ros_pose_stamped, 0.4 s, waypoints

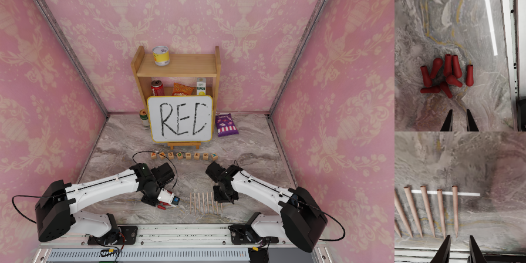R 135 -184 51, -2 -1 -100, 4 -100 1, 23. L 134 118 76, 1 -2 -100, -94 33 -1, 17. Camera -122 -64 874, 63 0 -78, -1 -100 -1
right_pose: {position: {x: 0.1349, y: -0.1836, z: 0.0507}, orientation: {x: 1.000, y: 0.020, z: -0.008, w: 0.004}}
right_gripper: {position: 0.0230}
left_pose: {position: {x: 0.1335, y: 0.1184, z: 0.0762}, orientation: {x: 0.578, y: -0.816, z: 0.009, w: 0.001}}
left_gripper: {position: 0.0166}

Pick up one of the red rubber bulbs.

right_pose: {position: {x: 0.1350, y: -0.1838, z: 0.0507}, orientation: {x: 1.000, y: 0.019, z: -0.008, w: 0.004}}
right_gripper: {position: 0.0220}
left_pose: {position: {x: 0.1160, y: 0.1080, z: 0.0662}, orientation: {x: 0.577, y: -0.817, z: -0.007, w: 0.001}}
left_gripper: {position: 0.0159}
